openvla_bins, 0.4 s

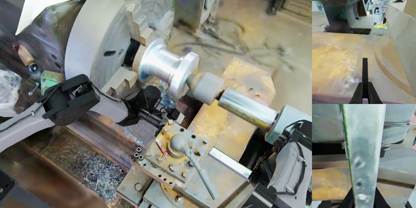R 282 213 784, -4 49 87, -58 70 -42, 26. L 97 109 994, 85 52 0, -46 76 -45, 9. Camera 925, 0 -50 -86

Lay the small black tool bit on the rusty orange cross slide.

128 128 128 128 128 128 0 127 128 129 128 127 129 72
